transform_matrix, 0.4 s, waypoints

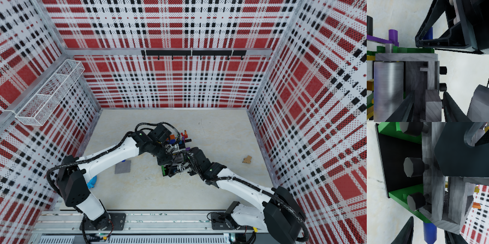R 262 -95 119, 63 37 -68, 67 18 72, 40. L 247 -15 153, 10 -45 -89, -97 -25 2, 37. Camera -124 -71 879, 65 0 -76, 0 -100 0
right matrix: -0.385 0.672 0.633 0.262 0.913 0.179 0.366 -0.095 0.132 0.719 -0.682 0.119; gripper: 0.040
left matrix: 0.228 -0.969 0.098 0.247 -0.855 -0.247 -0.455 -0.015 0.465 0.019 -0.885 0.153; gripper: 0.037

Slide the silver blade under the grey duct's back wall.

right matrix: -0.362 0.670 0.648 0.265 0.926 0.180 0.332 -0.103 0.106 0.721 -0.685 0.117; gripper: 0.041
left matrix: 0.210 -0.970 0.121 0.248 -0.838 -0.243 -0.489 -0.019 0.504 0.001 -0.864 0.166
